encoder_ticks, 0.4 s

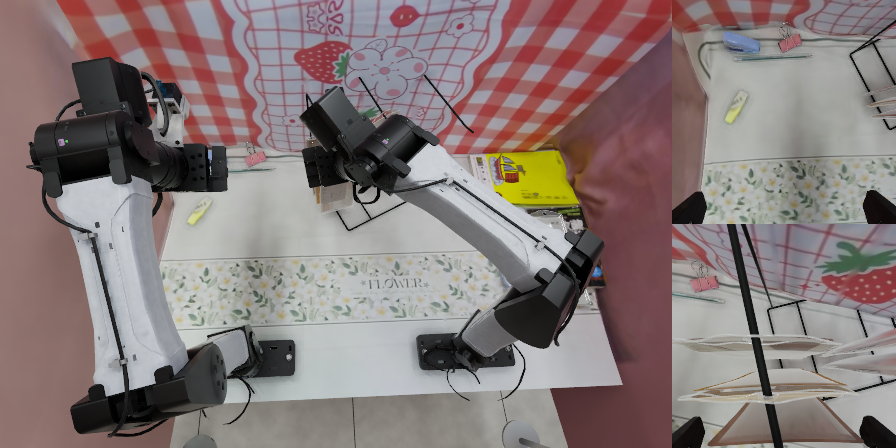R joints 45 97 97 -60 18 28, 332 27 253, 56 13 -82, 21 -98 -1, 94. L joints 12 77 98 -85 7 11, 275 268 314, 45 -2 -89, -2 -100 1, 95. Camera -30 55 799, 39 -3 -92, -4 -100 1
2558,3150,3155,1367,2252,2366,94,2185,2929,3164,1084,2127,2175,95

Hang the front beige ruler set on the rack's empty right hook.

2558,3146,3151,1367,2252,2366,83,2185,2929,3164,1084,2127,2175,95
